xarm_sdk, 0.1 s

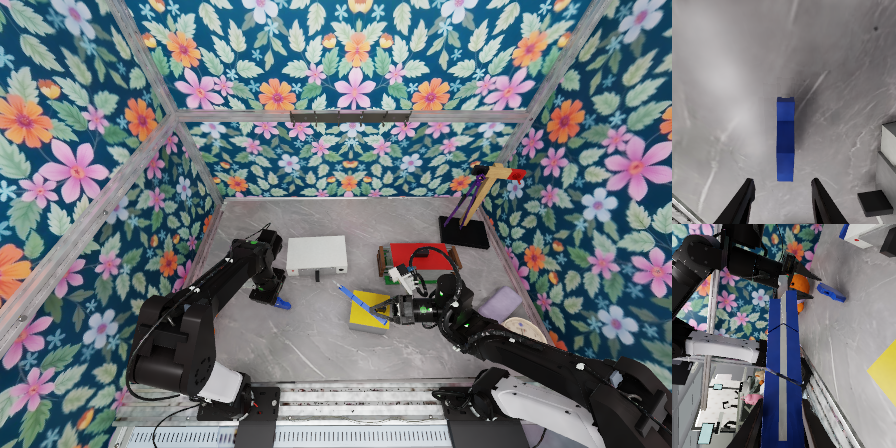R 180 -36 187, 7 98 -17, 29 -18 -94, 26. L 261 251 80, -1 -3 -100, 97 -24 0, 43. Camera -44 63 804, 63 0 -77, 0 -100 0
right.set_servo_cartesian([179.6, -36.2, 186.8, -100.4, -17.6, -0.7])
right.set_gripper_position(232)
left.set_servo_cartesian([260.7, 251.4, 80.5, -179.8, 1.7, 76.0])
left.set_gripper_position(388)

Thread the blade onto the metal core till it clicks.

right.set_servo_cartesian([179.4, -36.1, 186.8, -100.4, -17.6, -0.8])
right.set_gripper_position(0)
left.set_servo_cartesian([262.7, 253.3, 61.5, -179.9, 0.9, 75.9])
